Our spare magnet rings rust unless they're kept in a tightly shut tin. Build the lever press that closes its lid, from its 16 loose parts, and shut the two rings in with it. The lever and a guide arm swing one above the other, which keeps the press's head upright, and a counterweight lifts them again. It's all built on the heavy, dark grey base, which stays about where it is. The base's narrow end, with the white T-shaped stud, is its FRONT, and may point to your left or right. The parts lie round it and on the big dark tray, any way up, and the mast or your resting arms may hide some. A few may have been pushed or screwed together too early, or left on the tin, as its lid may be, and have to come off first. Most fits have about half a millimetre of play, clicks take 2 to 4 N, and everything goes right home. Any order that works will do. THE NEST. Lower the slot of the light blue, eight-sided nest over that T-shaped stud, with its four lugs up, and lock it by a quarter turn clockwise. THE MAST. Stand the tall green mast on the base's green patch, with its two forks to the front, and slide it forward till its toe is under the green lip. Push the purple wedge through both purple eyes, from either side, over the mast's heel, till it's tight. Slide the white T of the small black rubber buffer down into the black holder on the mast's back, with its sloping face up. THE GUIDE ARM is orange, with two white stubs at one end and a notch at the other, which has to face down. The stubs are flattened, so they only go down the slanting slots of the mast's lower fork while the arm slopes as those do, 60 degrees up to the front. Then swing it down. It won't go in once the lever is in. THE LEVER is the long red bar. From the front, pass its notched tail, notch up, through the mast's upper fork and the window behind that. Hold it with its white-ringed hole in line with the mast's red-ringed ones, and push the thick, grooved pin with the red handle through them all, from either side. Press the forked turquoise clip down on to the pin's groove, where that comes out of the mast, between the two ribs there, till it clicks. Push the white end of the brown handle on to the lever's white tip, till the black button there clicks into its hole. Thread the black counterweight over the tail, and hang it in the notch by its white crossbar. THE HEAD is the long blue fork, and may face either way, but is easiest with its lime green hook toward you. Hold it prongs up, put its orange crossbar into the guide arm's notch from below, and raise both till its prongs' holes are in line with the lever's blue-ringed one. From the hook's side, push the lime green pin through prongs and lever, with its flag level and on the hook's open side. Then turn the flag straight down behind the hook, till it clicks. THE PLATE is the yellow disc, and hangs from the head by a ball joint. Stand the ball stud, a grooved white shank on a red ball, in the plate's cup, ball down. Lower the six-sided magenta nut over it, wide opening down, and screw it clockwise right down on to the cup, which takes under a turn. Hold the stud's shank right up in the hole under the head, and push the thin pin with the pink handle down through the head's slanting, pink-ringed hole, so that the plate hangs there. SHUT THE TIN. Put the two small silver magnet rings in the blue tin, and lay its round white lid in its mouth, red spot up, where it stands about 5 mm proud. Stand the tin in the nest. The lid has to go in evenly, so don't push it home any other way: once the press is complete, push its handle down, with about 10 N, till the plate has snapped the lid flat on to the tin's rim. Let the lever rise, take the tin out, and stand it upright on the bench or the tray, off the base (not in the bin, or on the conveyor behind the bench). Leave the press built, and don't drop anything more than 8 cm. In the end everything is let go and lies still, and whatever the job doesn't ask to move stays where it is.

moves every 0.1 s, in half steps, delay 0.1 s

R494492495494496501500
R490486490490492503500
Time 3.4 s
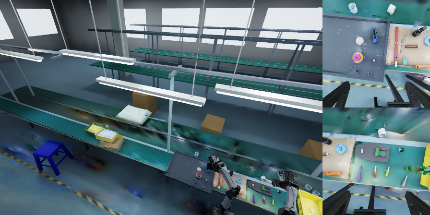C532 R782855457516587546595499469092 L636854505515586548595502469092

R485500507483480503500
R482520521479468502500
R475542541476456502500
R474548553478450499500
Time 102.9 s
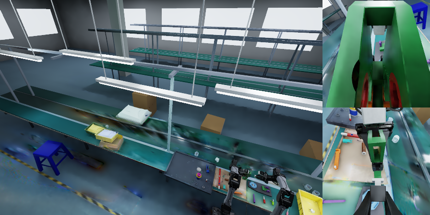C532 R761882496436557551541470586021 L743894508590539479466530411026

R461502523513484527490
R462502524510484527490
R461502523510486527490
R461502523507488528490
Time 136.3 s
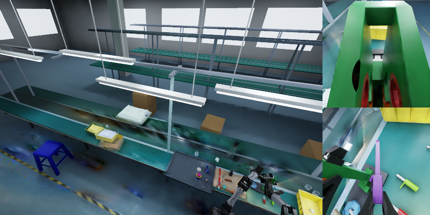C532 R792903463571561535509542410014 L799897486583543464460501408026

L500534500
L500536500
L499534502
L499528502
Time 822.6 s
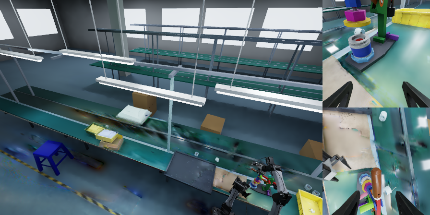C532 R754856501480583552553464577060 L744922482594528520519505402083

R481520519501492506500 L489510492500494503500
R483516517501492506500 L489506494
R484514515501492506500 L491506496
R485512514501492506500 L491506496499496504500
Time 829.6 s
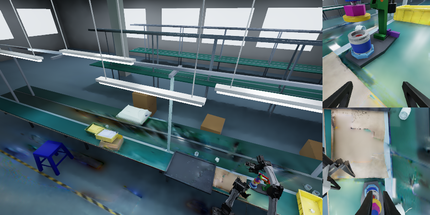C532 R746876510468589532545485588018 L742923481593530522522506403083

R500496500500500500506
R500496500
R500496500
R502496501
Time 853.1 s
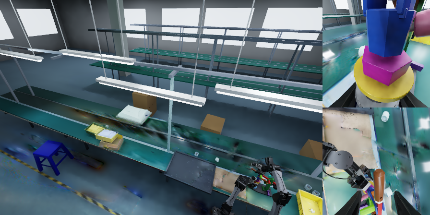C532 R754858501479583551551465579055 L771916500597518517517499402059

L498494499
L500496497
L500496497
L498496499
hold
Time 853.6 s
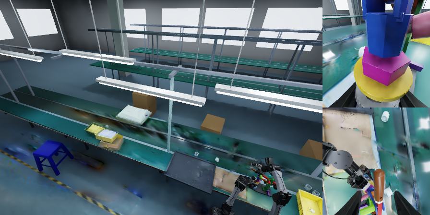C532 R754858501479583551551465579055 L771915499597517517517500402059

hold
hold
hold
hold
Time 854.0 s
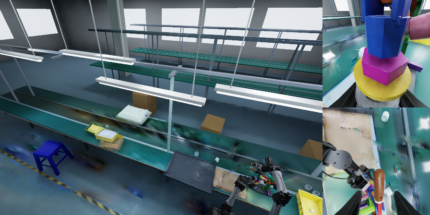C532 R754858501479583551551465579055 L771915499597516517517500402059

hold
L486498495501502498490
L476496489
L469496482501506498490
L468490479502508497490
L467490478502508497490
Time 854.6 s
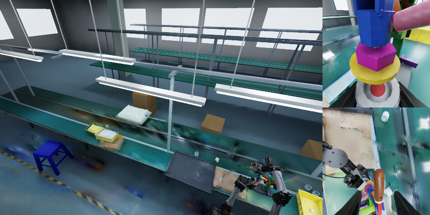C532 R754858501479583551551465579055 L768916497597517516516500401059

L465492477501510498490
L472494464501514498490
L476496455501518498490
L479498447501520498490
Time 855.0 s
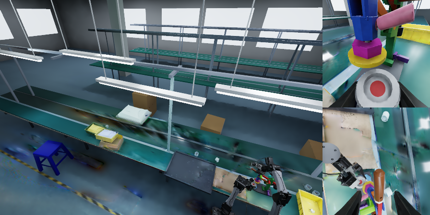C532 R754858501479583551551465579055 L763915492598516513513500401059

L480502446500522500490
L490502443498522499490
L500504440498524499490
L508506439498524499490
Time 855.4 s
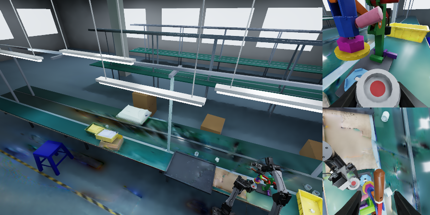C532 R754858501479583551551465579055 L759914486599516506506500400059

L514510433500526500490
L517510430500526500490
L515514432499526502490
L518522441499522502490
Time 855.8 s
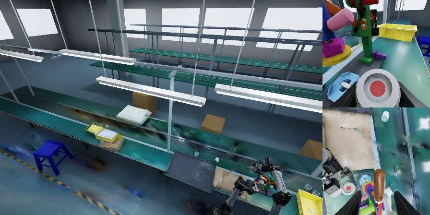C532 R754858501479583551551465579055 L761914478599515496496501400059

L522532449496522502490
L525540456496520502490
L529550461495518504490
L525548473495514506490
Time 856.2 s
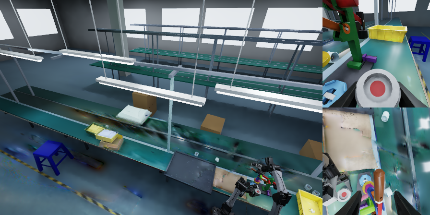C532 R754858501479583551551465579055 L764914471598514488488503401059

L521546478496512505490
L516544485496510505490
L514546488496510505490
L510550487494508505490
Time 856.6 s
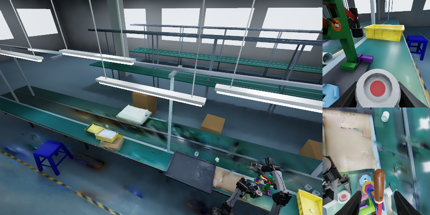C532 R754858501479583551551465579055 L766917469598514485484503401059

L508548489494508505490
L508544489494508505490
L510542490494508505490
L509542492495506504490
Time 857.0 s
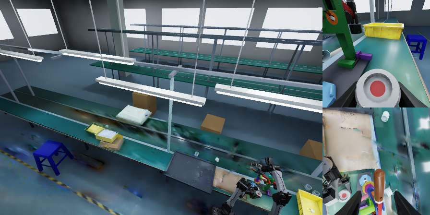C532 R754858501479583551551465579055 L766919468598514484484503401059

L507546490494506505490
L506550489492506507490
L506544489492506507490
L507538490494506505490
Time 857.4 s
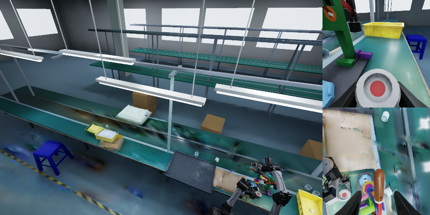C532 R754858501479583551551465579055 L766921468598514484483503401059

L507534490494506505490
L507534490494506505490
L507536490492506507490
L507536490492506507490
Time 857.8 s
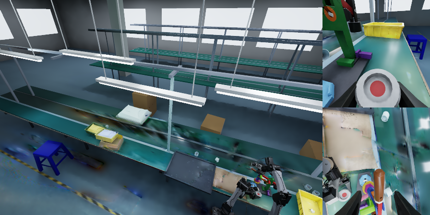C532 R754858501479583551551465579055 L767921468598513484483503401059

L504532491494506508490
L500524493495504506490
L499514494
L500512497
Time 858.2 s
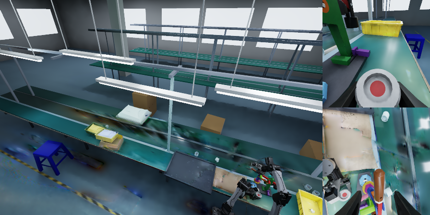C532 R754858501479583551551465579055 L767924467597514481481502402059

L498510499
L498508499
L500506500
L499504502
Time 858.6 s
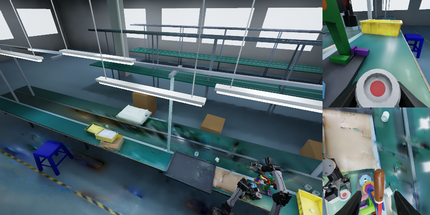C532 R754858501479583551551465579055 L767925467597515481480501402059

L499504502
L499504502
L499504502
L499504502
L497504500
L497504500
L497504500
L499504502
L499504502499498502527
L499504502499498502527
L499504502499498502523
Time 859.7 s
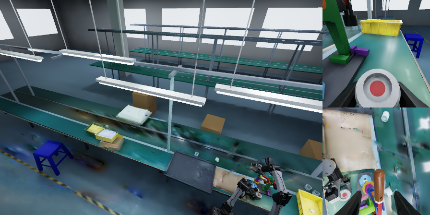C532 R754858501479583551551465579055 L767925467597516481480500402073

hold
hold
hold
L500496500
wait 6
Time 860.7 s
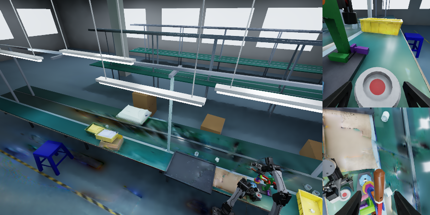C532 R754858501479583551551465579055 L767926467597516481480500402085

hold
hold
hold
hold
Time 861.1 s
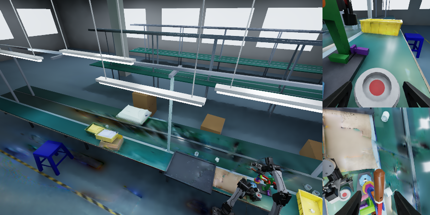C532 R754858501479583551551465579055 L767926467597516481481500402085

hold
L498500503
L494498505
L490498507
L487496508
L482492507501502498500
L477488508
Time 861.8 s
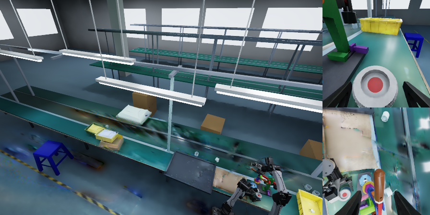C532 R754858501479583551551465579055 L766926466597517481481499402085

L469484512
L463478513504504495500
L457472511505506494500
L452470514504504495500
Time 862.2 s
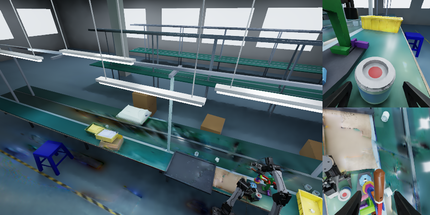C532 R754858501479583551551465579055 L762928467597518482482498402085

R520492483497506490500 L457470515
R542484466493510482500 L467468515502502497500
R553482452493518472500 L473458530507494498500
R556482444495522464500 L472450549507482500500
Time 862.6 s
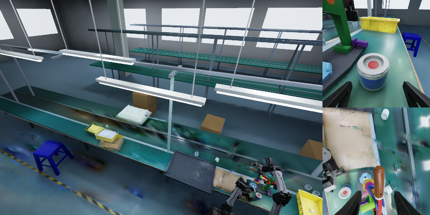C532 R756857500482584551552464578055 L757926468597517481481497402085

R551492438492524460500 L476446562509472502500
R546492434494524461500 L483450560509466504500
R535492449497518470500 L487470548506472505500
R532494457497518473500 L484480548504470508500
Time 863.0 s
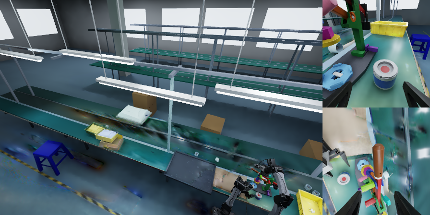C532 R763857493500587549552459575055 L754918474598516493492502400085

R531494461499518474500 L483484547504470508500
R528494466501518476500 L484482543502474507500
R525486469504516478500 L485478541505476504500
R523482475507514480500 L484482538504478505500
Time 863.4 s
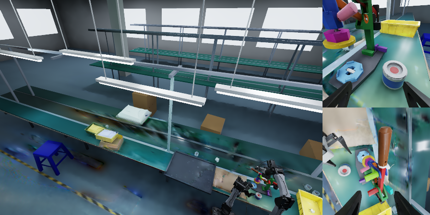C532 R766858488510589545552457574055 L752916478598518505504504400085

R521482478507514483500 L482484534502480504500
R517482483507512483500 L485482531502484504500
R516480485509512484500 L483480530503484502500
R516480485508512486500 L483478527503486502500
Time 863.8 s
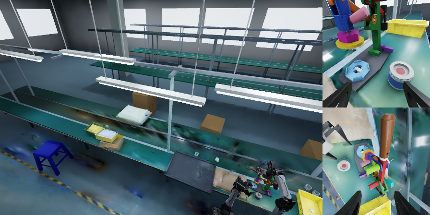C532 R768858485516588544552455572055 L751915481597520512511505401085

R516480485510512487500 L483478527503486502500
R513480490510510487500 L486482522502490501500
R510484493510508490500 L489486519502492501500
R508484496509508492500 L491490516500494503500
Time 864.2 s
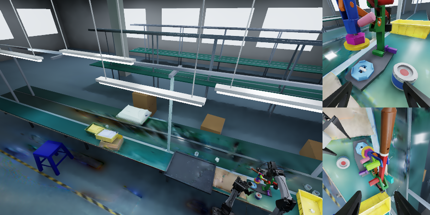C532 R769857483520588543552453571055 L750913483597520517516506401085

R508484499509508492500 L492490514
R508482499510508493500 L492488514
R507484498509506494500 L492486514
R506488499505504496500 L494488511
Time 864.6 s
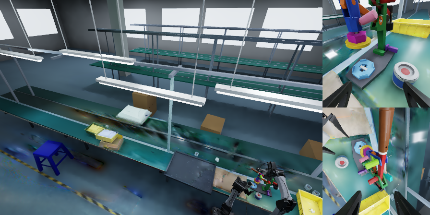C532 R769856483523587545552451569055 L750913484596521518517506402085

R503494502 L495494506
hold
R499502504
hold
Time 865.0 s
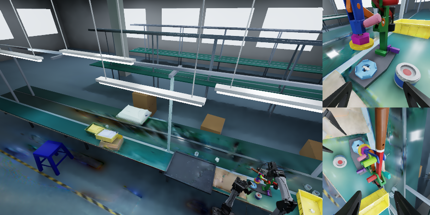C532 R770855482525585546553448568055 L749912485596521519518506402085

hold
hold
hold
hold
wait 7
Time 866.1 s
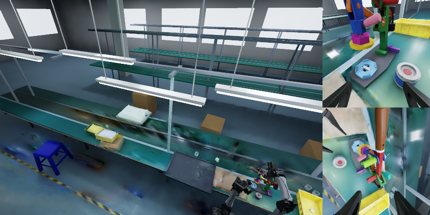C532 R770855483525586546553449568055 L749912485596521519518506402085

hold
hold
hold
hold
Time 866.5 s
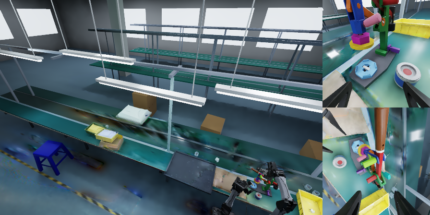C532 R770855483525586546553449568055 L749912485596521519518506402085

done
